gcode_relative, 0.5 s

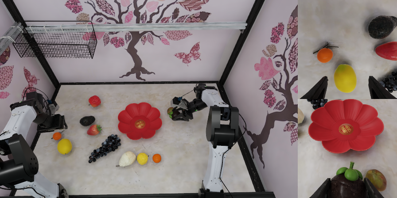R 417 -208 96, 2 76 -65, 100 -1 2, 56. L 329 388 121, 22 -10 -97, 12 -98 13, 65. Camera -124 -58 889, 64 -1 -77, -2 -100 0

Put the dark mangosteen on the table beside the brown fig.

T1 G91 G1 X2.4 Y-11.0 Z-6.6 A-1.3 B0.1 C0.6 S30.8
T2 G91 G1 X-1.1 Y18.2 Z-4.6 A2.4 B-0.2 C0.2 S64.6
